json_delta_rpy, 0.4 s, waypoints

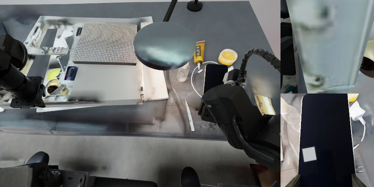R 264 -188 118, 72 -9 -68, -17 -98 -5, 66. L 242 387 99, 1 9 -100, 99 13 3, 21. Camera 50 9 549, 47 8 -88, 7 -100 -5

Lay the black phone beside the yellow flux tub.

{"right": {"position": {"x": 44.2, "y": -88.9, "z": -4.0}, "rotation": {"roll": -1.6, "pitch": 6.0, "yaw": -1.5}, "grip": 0.28}, "left": {"position": {"x": 3.8, "y": 0.1, "z": 0.0}, "rotation": {"roll": -0.1, "pitch": -0.9, "yaw": -0.2}, "grip": 0.00}}
